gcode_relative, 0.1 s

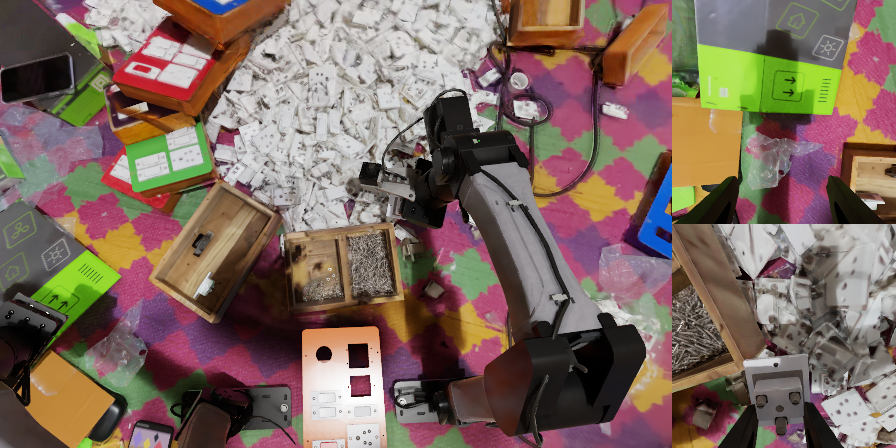R 345 -134 126, 7 17 -98, 95 -32 1, 34. L 150 448 202, 20 36 -91, 86 -51 0, 65. Camera 149 7 769, 25 -1 -97, -4 -100 0

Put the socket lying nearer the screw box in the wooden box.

T1 G91 G1 X0.6 Y9.1 Z0.4 A0.1 B0.0 C-0.7 S0.0
T2 G91 G1 X0.0 Y0.0 Z0.0 A0.0 B0.0 C0.0 S64.6
